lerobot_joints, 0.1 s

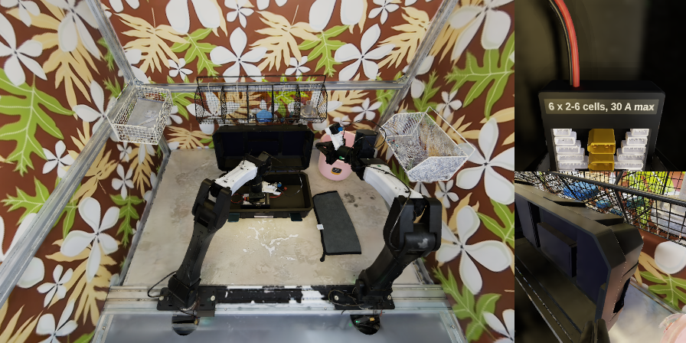R joints -2 102 78 0 -43 -17, 507 -198 260, 68 66 -31, 69 -72 -1, 0. L joints -31 137 116 -67 6 58, 398 55 32, -3 -8 -100, -100 -1 3, 67. Camera -110 45 874, 62 1 -78, 0 -100 -2
{"right_j1.pos": -1.8, "right_j2.pos": 101.8, "right_j3.pos": 77.9, "right_j4.pos": -0.4, "right_j5.pos": -42.5, "right_j6.pos": -17.0, "right_grip.pos": 0, "left_j1.pos": -31.3, "left_j2.pos": 137.3, "left_j3.pos": 116.1, "left_j4.pos": -67.0, "left_j5.pos": 5.7, "left_j6.pos": 57.7, "left_grip.pos": 72}

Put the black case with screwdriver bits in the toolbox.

{"right_j1.pos": -1.8, "right_j2.pos": 101.8, "right_j3.pos": 77.9, "right_j4.pos": -0.4, "right_j5.pos": -42.5, "right_j6.pos": -17.0, "right_grip.pos": 0, "left_j1.pos": -31.5, "left_j2.pos": 138.1, "left_j3.pos": 115.8, "left_j4.pos": -64.8, "left_j5.pos": 5.4, "left_j6.pos": 57.5, "left_grip.pos": 28}
